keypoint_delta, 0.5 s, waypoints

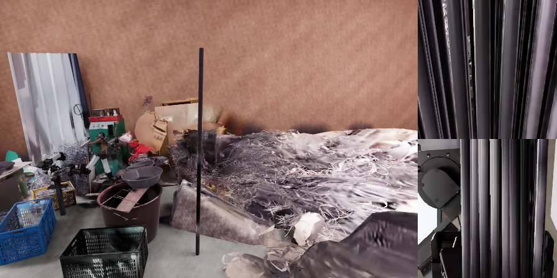R -1647 932 2272, -98 -16 13, -16 99 0, 94. L -1686 934 2233, 99 16 -5, -16 99 2, 33. Camera 1608, 0 24 97, 100 0 0

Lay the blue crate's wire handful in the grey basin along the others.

R460490504491544490506465492 L500500500505469498495534499
